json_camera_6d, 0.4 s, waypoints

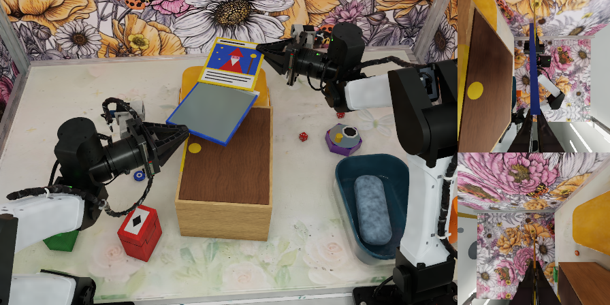R 71 -225 919, -91 -33 25, 0 61 79, 3. L -86 -37 772, 87 -38 30, 0 -61 -79, 7. Camera 813, 0 -61 -79
{"right": {"position": [0.071, -0.225, 0.919], "rotation": [0.409, -0.719, 0.562, -0.004, 0.614, 0.789], "gripper": 0.003}, "left": {"position": [-0.086, -0.037, 0.772], "rotation": [-0.489, -0.689, 0.535, 0.004, -0.614, -0.789], "gripper": 0.007}}

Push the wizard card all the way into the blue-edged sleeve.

{"right": {"position": [0.082, -0.218, 0.910], "rotation": [0.520, -0.677, 0.520, -0.008, 0.605, 0.796], "gripper": 0.000}, "left": {"position": [-0.086, -0.037, 0.772], "rotation": [-0.489, -0.689, 0.535, 0.004, -0.614, -0.789], "gripper": 0.000}}
